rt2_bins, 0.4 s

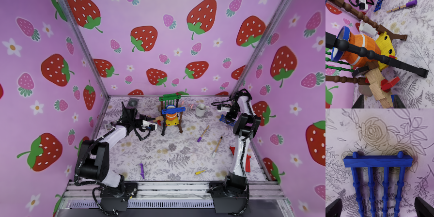R 478 -460 32, -1 0 -100, 84 -55 0, 90. L 360 120 164, 40 -80 -45, -66 9 -75, 36. Camera -124 55 882, 64 0 -77, 0 -100 -1

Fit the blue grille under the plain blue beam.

0 128 128 120 128 128 128 11 128 128 128 128 128 128 158
